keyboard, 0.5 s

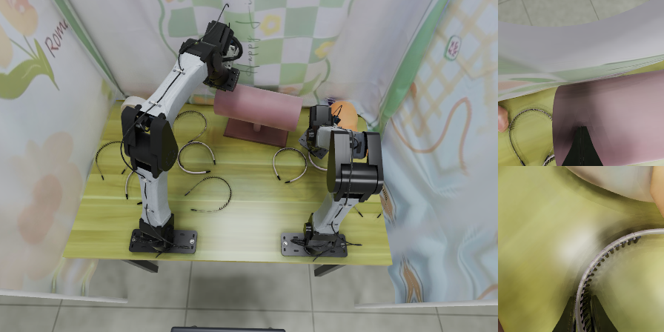R 249 870 537, 15 90 42, 76 17 -63, 15. L -59 671 643, 18 87 46, 93 0 -37, 0. Camera 885, 1 89 46, 100 -2 0

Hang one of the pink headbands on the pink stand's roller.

R> d11 f4 s8 k4 l4 x1
